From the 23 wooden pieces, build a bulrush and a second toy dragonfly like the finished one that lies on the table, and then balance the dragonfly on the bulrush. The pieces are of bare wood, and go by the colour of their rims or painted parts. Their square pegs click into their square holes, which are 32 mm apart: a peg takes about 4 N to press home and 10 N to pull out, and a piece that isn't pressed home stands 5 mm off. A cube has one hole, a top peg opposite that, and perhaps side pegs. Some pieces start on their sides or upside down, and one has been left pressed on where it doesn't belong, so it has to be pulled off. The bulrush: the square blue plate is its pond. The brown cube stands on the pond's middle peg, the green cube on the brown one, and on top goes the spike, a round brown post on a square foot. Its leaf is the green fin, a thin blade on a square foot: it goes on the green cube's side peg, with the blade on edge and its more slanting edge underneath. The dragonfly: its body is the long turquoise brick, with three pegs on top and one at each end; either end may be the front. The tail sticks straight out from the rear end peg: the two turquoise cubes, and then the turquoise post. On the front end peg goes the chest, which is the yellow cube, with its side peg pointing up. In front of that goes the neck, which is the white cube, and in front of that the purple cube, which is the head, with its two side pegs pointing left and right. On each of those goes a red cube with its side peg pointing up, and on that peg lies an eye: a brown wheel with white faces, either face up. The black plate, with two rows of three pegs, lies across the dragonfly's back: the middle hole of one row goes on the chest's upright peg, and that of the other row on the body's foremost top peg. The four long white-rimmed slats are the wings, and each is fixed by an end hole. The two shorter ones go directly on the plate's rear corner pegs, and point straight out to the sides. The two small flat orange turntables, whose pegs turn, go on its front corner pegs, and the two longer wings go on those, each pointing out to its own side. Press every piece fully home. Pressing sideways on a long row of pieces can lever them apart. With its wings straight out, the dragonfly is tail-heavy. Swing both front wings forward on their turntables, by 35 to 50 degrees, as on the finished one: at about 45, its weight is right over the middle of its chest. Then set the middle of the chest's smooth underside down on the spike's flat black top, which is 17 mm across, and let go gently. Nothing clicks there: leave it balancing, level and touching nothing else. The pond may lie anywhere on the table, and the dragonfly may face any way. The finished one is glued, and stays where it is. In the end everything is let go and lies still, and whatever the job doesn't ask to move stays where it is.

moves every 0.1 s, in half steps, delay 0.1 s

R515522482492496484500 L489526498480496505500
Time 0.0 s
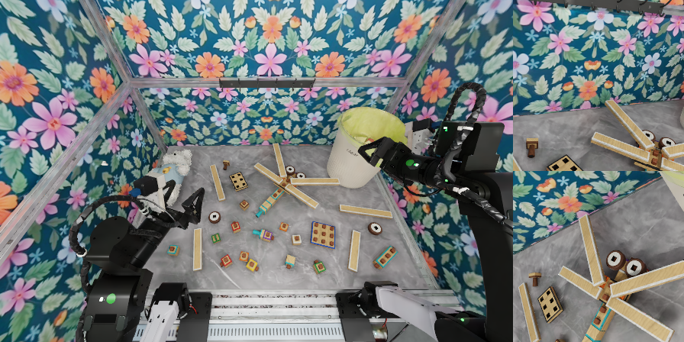C552 R578595337473556578584554490091 L456603319536504593592484465091

R531546466484492467500 L477554495460492508500
R547564446474484443500 L459564487437484514500
R561572432465478425500 L454568478421480515500
R557562433465474423500 L457552475412482516500
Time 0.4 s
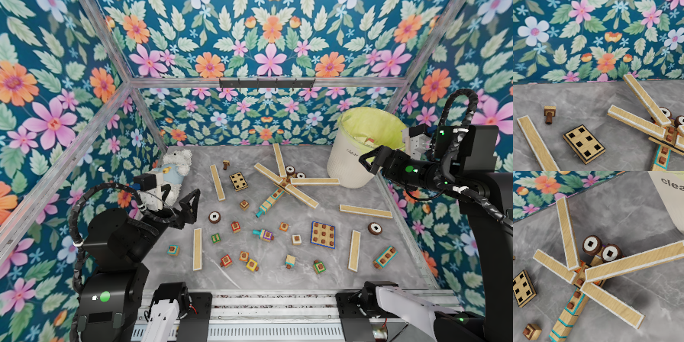C552 R581602333479566572591540490091 L451607319528522593595482476091

R552548444467470429500 L458544472408484515500
R544536457473476446500 L457536479416486514500
R538532463480480460500 L458532483424488512500
R530522470486488473500 L464532481439490508500
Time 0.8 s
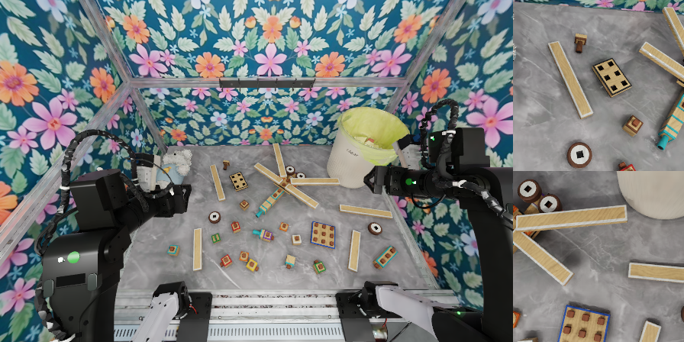C552 R588610326493581559599510498091 L444608320518559579598481492091

R524514477492492482500 L468522481453494506500
R515508482494496489500 L474520481467494503500
R510504486497498492500 L480508484480496503500
R507502489 L490504484490500501500
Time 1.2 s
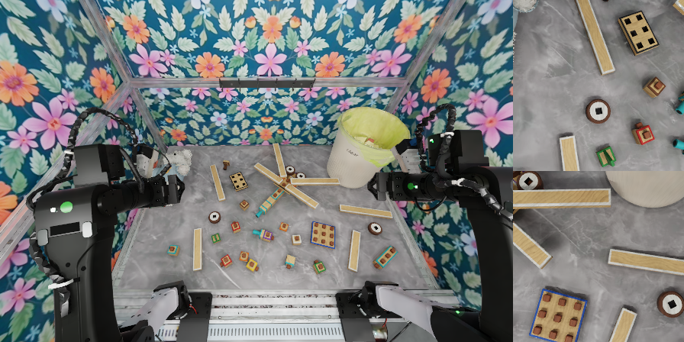C552 R591612324497584555600503501091 L439611322513576564598482501091

R505500490 L496502489494500502500
R505498490 L499502490
R505498490 L502500493
R504498492 L500498494
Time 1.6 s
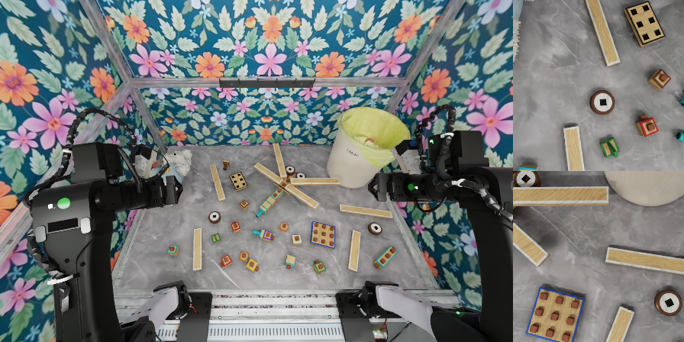C552 R591612323498584554600502502091 L438612321512578561598483503091

R502500495 L501498496
L501498496
hold
hold
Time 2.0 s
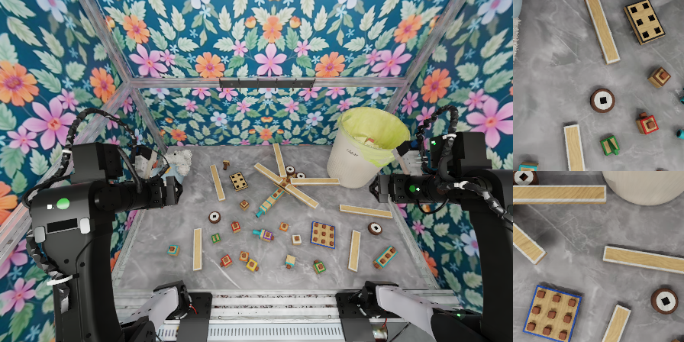C552 R591612322499584555600500502091 L438612320512579561599483502091

hold
hold
L498486520500498500467
L497474541501496502467
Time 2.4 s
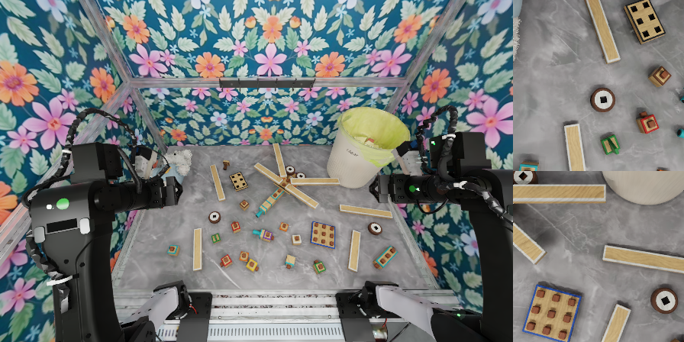C552 R591612322499584554600500502091 L438612320512579561599483502083

L503458592508498504482
L509456630513498506500
L519500658517502507500
L526542671523502507500
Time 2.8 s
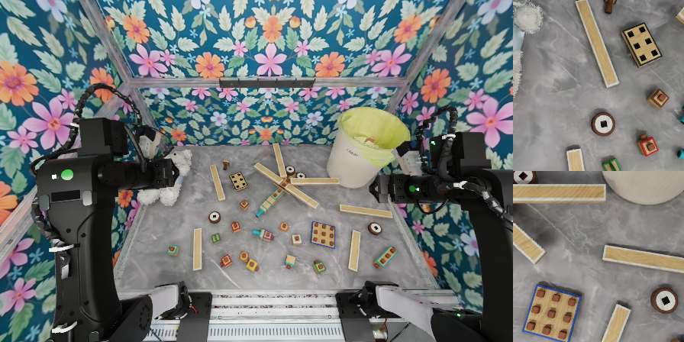C552 R591612322499584554600500502091 L439606330511577563599486499058

L528586653522502507500
L528602647522504507500
L527610645522504507500
L527612645523504507500
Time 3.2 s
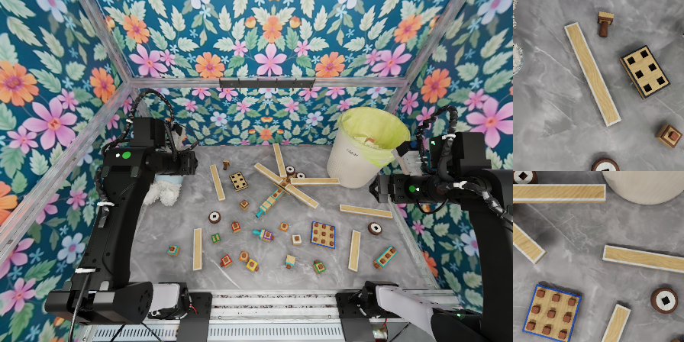C552 R591612322499584554600500502091 L445622354512576564599491493058

L531612644524506509500
L531614642526508508500
L532616639523508507500
L532620635522508507500
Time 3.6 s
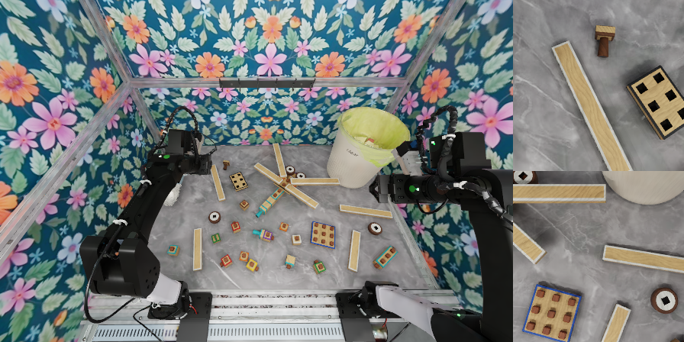C552 R591612322499584554600500502091 L449645372512575566599495489058

L532624629517508507500
L534632622515506505500
L529622606510504505500
L525602597510504503500
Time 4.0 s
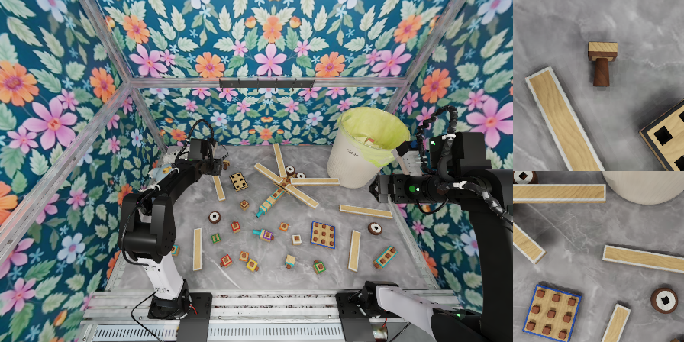C552 R591612322499584554600500502091 L454670389512575565599498484058

L521560584513502502500
L517534572515502501500
L512520553513502500500
L510516541508500499500
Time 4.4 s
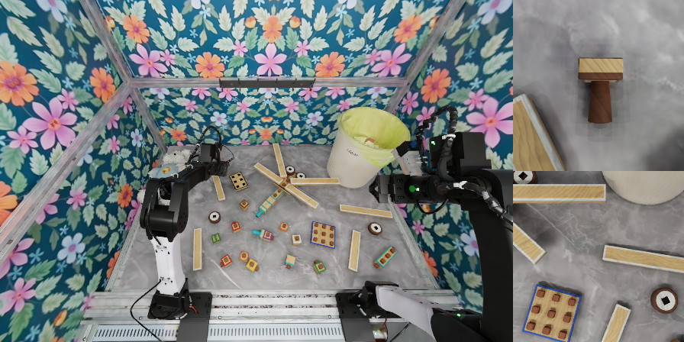C552 R591612322499584554600500502091 L456683400512574566599500483058

L509512525506500500500
L508510516
L506508511
L505510509
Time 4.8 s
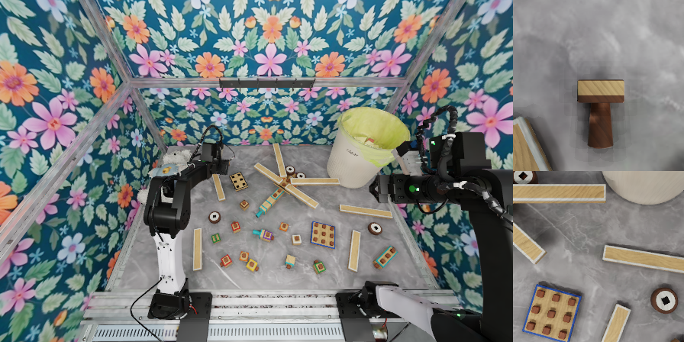C552 R591612322499584554600500502091 L457683403512573567598500483058

L505510507
L505510507
L504512505
L503510503
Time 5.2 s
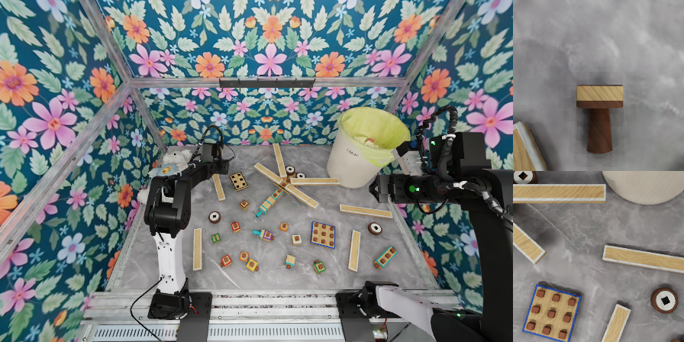C552 R591612322499584554600500502091 L457684403512572568598500483058

L501504502
hold
hold
hold
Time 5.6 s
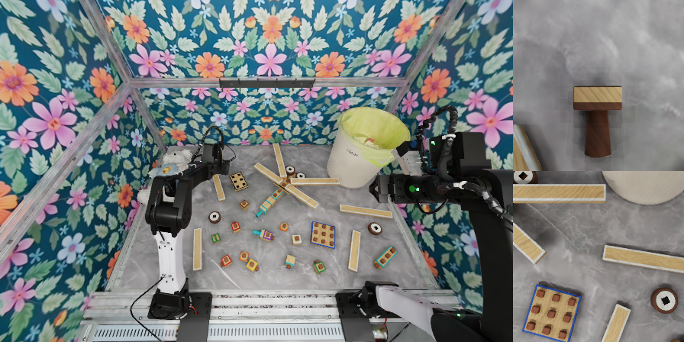C552 R591612322499584554600500502091 L458684404512572568598501482058

L503518516496502499500
L509538533493504498500
L511552545493502498500
L512564540491502499500
L509556526491502499500
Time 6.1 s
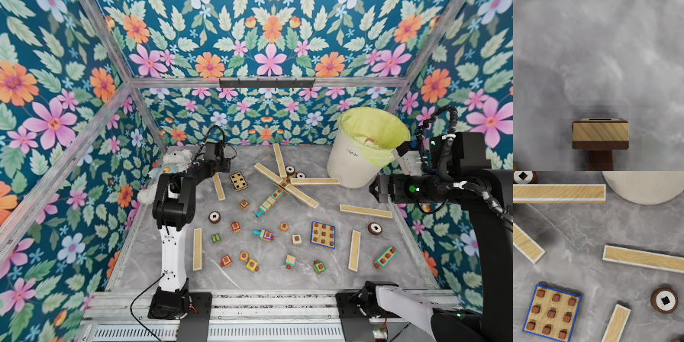C552 R591612322499584554600500502091 L458689411512572569598501482058

L509540520494502500500
L507526513
L507518513
L504512511
